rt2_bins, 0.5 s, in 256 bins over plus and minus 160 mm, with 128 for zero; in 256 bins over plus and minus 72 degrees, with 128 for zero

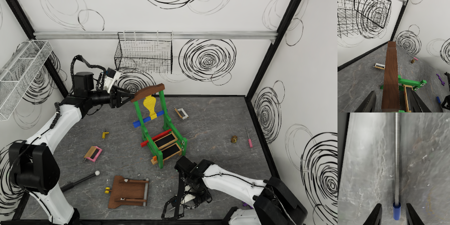R 131 -178 39, 1 -4 -100, 89 45 -1, 33. L 462 107 308, 40 -88 -27, -81 -48 33, 49. Camera -125 -53 897, 64 -1 -77, -1 -100 1

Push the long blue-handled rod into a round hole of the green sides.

0 128 128 118 128 128 128 167 128 128 128 128 128 128 120
